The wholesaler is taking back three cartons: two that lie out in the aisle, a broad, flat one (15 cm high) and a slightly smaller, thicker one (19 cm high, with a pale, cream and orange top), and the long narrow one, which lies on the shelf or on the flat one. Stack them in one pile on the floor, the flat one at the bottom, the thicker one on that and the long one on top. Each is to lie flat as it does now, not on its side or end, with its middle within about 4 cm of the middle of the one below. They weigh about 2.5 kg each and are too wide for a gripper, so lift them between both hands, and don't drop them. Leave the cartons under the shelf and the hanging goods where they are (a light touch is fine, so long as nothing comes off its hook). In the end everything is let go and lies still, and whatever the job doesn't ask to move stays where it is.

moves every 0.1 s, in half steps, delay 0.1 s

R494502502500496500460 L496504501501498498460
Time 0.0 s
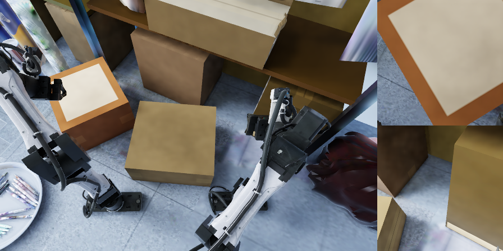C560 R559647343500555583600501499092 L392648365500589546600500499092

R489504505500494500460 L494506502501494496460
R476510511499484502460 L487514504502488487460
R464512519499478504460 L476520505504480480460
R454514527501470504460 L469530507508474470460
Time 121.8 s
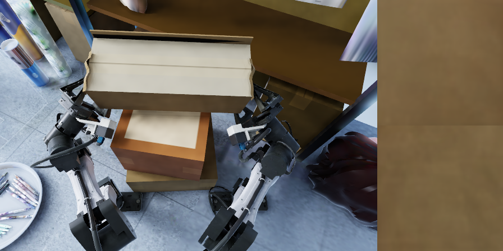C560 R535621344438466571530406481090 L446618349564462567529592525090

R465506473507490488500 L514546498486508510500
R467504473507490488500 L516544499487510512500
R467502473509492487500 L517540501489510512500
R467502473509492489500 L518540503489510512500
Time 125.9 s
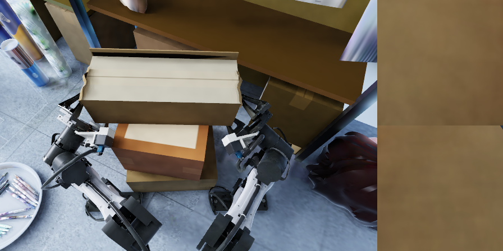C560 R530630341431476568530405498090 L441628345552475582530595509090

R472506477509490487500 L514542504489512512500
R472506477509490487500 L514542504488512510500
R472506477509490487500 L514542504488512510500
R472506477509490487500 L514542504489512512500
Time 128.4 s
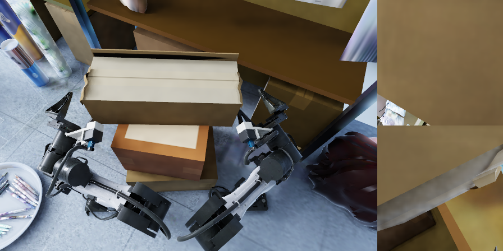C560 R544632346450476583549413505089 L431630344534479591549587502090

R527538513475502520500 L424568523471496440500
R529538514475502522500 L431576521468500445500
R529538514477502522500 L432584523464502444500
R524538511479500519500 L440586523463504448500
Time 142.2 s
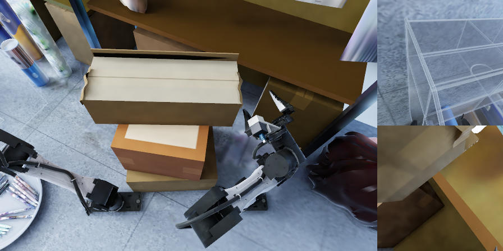C560 R551636348457480588563424514089 L309693353483585550412464531032

L500488500
L500490500
L500496500
hold
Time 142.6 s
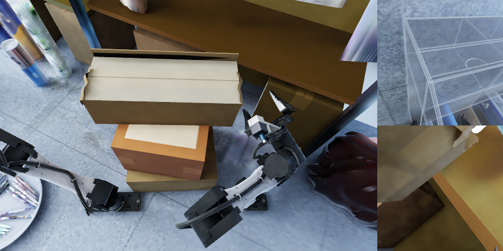C560 R551636348457480588563424514089 L309692353482585550412463530032

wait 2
L500500500500500500495
L500500500499500498495
L500500500500500500490
L498500501500500500490
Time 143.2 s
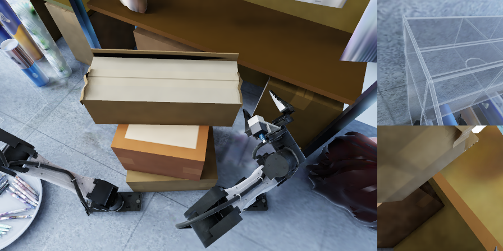C560 R551636348457480588563424514089 L309692353481584550412463530026

L500502500499502498490
L502502499499502498490
L500500500500502500495
L496502501501504502491
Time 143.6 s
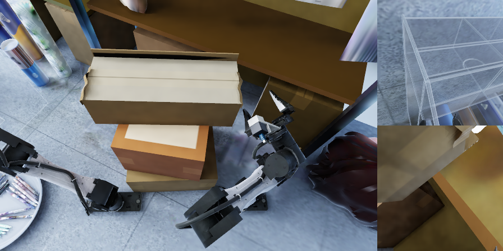C560 R551636348457480588563424514089 L309691353482585550411464529019

L496502501501504502495
L496502501501504502495
L496502501501504504495
L498502501501504504505
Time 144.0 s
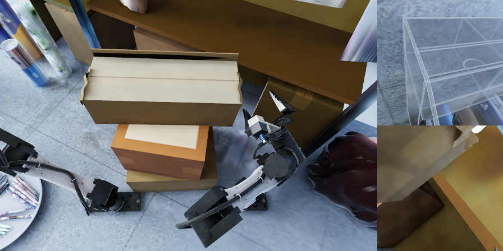C560 R551636348457480588563424514089 L309691353482585550411465529019

L503502497
L507502496
L512502492
L515504489
L519504486
L522502483
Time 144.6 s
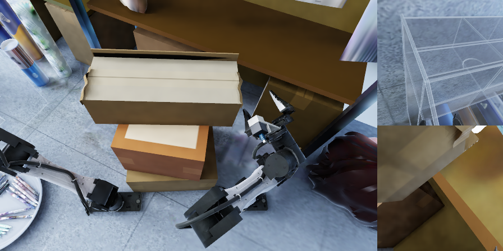C560 R551636348457480588563424514089 L310691353481584550411463528019

L521502481
L521504479
L518502478
L518502478
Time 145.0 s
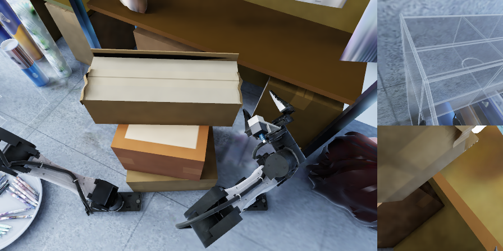C560 R551636348457480588563424514089 L312691352482584551411463529019

L514502479
L513502479
L511502480
L509502481
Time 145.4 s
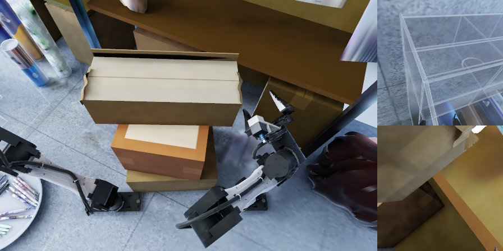C560 R551636348457480588563424514089 L313691352482584551412463529019

L509502481
L509502481
L509502483
L509502483
L508504485496504501514
L508504491496504501509
L508504491498500499522
L505502490499496496517
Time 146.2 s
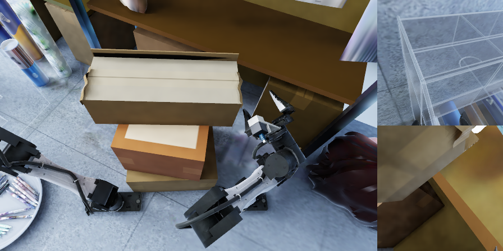C560 R551636348457480588563424514089 L313691352482584551414461533034

L505502490500494494509
L506502492500492494500
L505502490500492494500
L505502490500492494500
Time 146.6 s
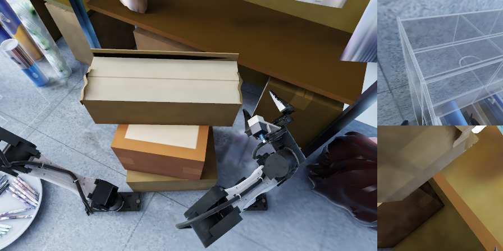C560 R551636348457480588563424514089 L313692352482584551415461534046

L505496488500492494505
L506490486500492494505
L506474477501494498500
L504456472
L504442453502496501500
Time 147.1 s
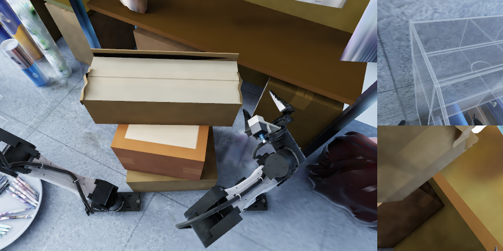C560 R551636348457480588563424514089 L315692348486586549411467532050

L505432440503496503500
L507416448505502515511
L510408464505508524511
L526408488507518531516
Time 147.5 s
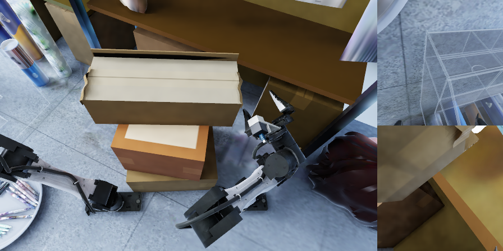C560 R551636348457480588563424514089 L316685339484586549411466530058

L541418504507522536511
L543442510506522534515
L541460510504520528511
L533480513503516518516
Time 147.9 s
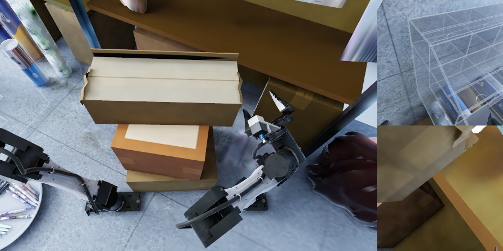C560 R551636348457480588563424514089 L320670338471580553422448535079

L524492511504514511511
L516500510502510506505
L511502509501506504500
L507502510
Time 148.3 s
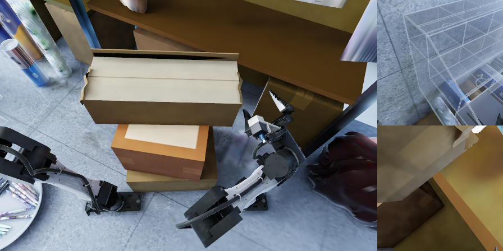C560 R551636348457480588563424514089 L323668338469577555427443538091

L507500508
L507500508
L507502508
L505500509
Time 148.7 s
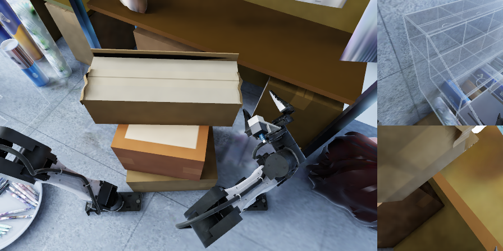C560 R551636348457480588563424514089 L323668338469577555428443538091

L504500507
L501500504
hold
hold
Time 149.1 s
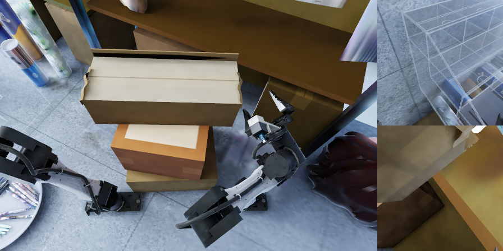C560 R551636348457480588563424514089 L324668339469577556428442539091

hold
hold
hold
hold
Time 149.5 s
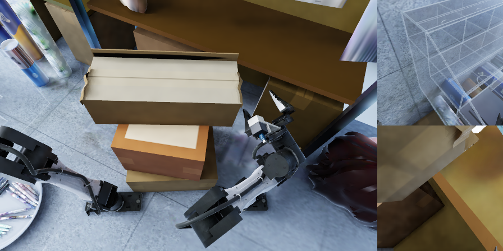C560 R551636348457480588563424514089 L324668339469577556428442539091

hold
hold
hold
hold
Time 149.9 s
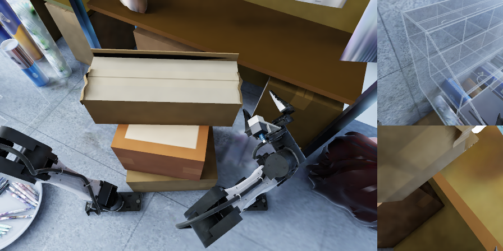C560 R551636348457480588563424514089 L324668339469577556428442539091

hold
hold
hold
hold
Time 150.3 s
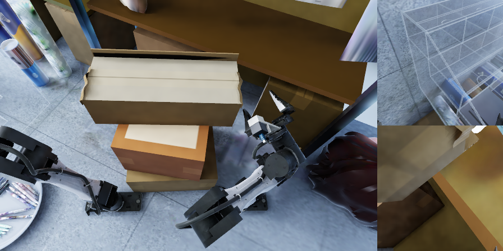C560 R551636348457480588563424514089 L324668339469577556428442539091

done
